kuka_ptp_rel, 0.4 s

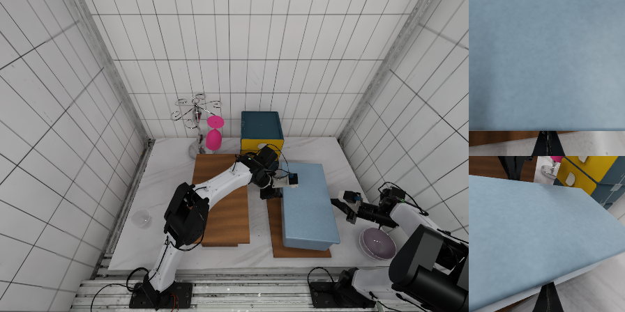R joints -35 84 47 -46 -65 -102, 284 -317 125, 55 72 -42, 83 -47 30, 0. L joints -44 126 110 -48 33 45, 313 -124 118, -12 -64 -76, -99 14 4, 0. Camera -48 58 793, 64 0 -76, 0 -100 0

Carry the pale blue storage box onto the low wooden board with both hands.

R: PTP_REL {A1 -0.59, A2 0.91, A3 -1.15, A4 6.49, A5 2.87, A6 -0.38}
L: PTP_REL {A1 0.27, A2 0.74, A3 -2.61, A4 1.51, A5 -1.03, A6 0.06}
